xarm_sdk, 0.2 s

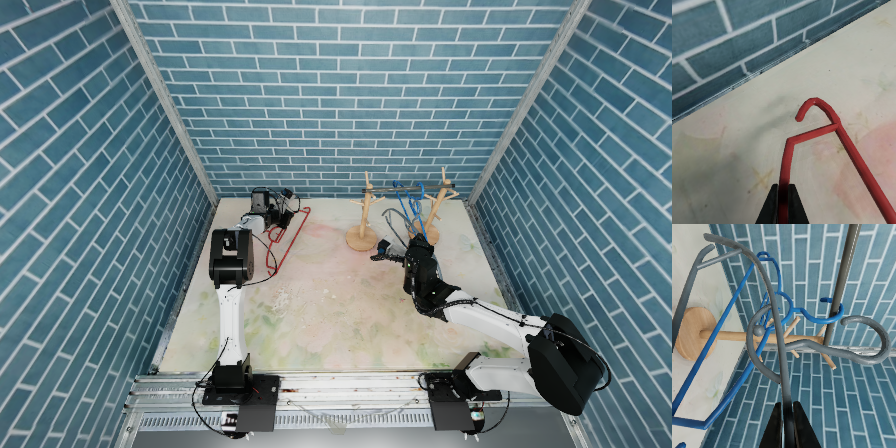R 358 -206 240, 94 -30 -14, 13 -4 99, 6. L 615 222 54, 64 -50 -59, -62 -79 0, 7. Camera -124 65 892, 63 -2 -77, -2 -100 2
right.set_servo_cartesian([358.1, -205.8, 239.6, 98.1, 0.0, 72.4])
right.set_gripper_position(59)
left.set_servo_cartesian([615.3, 222.5, 53.9, 179.8, -54.0, -37.9])
left.set_gripper_position(68)

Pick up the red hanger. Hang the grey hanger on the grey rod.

right.set_servo_cartesian([374.0, -207.4, 259.0, 89.1, -3.3, 68.2])
right.set_gripper_position(0)
left.set_gripper_position(0)
